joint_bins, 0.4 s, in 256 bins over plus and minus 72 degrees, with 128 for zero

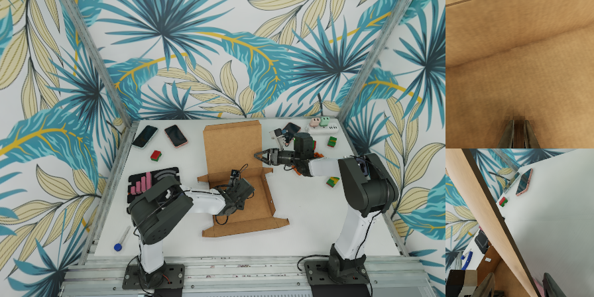R joints 11 108 55 24 -53 21, 419 -87 122, 36 89 -30, 56 -46 -69, 47. L joints -54 105 52 -7 -24 -36, 288 28 17, 58 -11 -81, -19 -98 0, 10. Camera -128 65 859, 62 0 -78, -2 -100 -2

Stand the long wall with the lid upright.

127 127 127 127 128 127 126 128 128 128 128 128 128 26
